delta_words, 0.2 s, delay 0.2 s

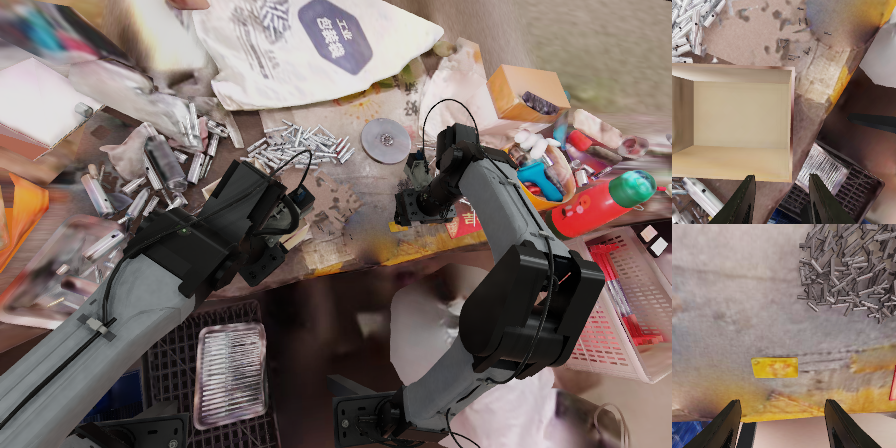R 297 646 250, -1 100 0, 99 1 15, 62. L -7 547 148, 28 92 28, 67 1 -74, 40. Camera 700, 19 93 32, 98 -20 0

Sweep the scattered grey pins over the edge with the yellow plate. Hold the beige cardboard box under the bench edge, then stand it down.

R down 15 away 1 ccw 1 close 1 L right 7 down 12 near 3 tipnear 1 cw 2 close 1
